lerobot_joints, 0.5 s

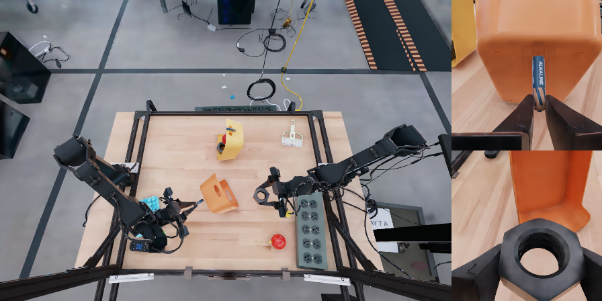R joints 21 69 28 7 12 8, -92 -125 135, -9 83 -55, 99 11 1, 54. L joints -46 92 47 -16 -59 -57, -129 132 136, 41 -79 -45, -89 -46 1, 9. Camera -254 1 924, 41 1 -91, 1 -100 -1
{"right_j1.pos": 21.2, "right_j2.pos": 69.3, "right_j3.pos": 28.2, "right_j4.pos": 6.6, "right_j5.pos": 12.3, "right_j6.pos": 8.3, "right_grip.pos": 68, "left_j1.pos": -45.9, "left_j2.pos": 91.9, "left_j3.pos": 46.8, "left_j4.pos": -15.6, "left_j5.pos": -58.8, "left_j6.pos": -56.8, "left_grip.pos": 11}

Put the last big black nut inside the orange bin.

{"right_j1.pos": 2.2, "right_j2.pos": 85.9, "right_j3.pos": 27.8, "right_j4.pos": 24.0, "right_j5.pos": -14.5, "right_j6.pos": -9.3, "right_grip.pos": 16, "left_j1.pos": -45.9, "left_j2.pos": 91.9, "left_j3.pos": 46.7, "left_j4.pos": -15.6, "left_j5.pos": -58.8, "left_j6.pos": -56.8, "left_grip.pos": 0}
